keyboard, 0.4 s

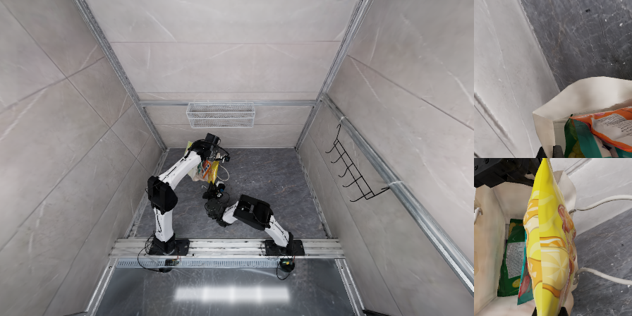R -152 752 429, -15 -4 99, 81 57 15, 7. L -152 671 611, 0 74 68, -38 63 -68, 3. Camera 906, 0 77 64, 100 0 0

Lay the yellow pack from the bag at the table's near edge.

R> d12 r10 s19 x7 L> w1 x3
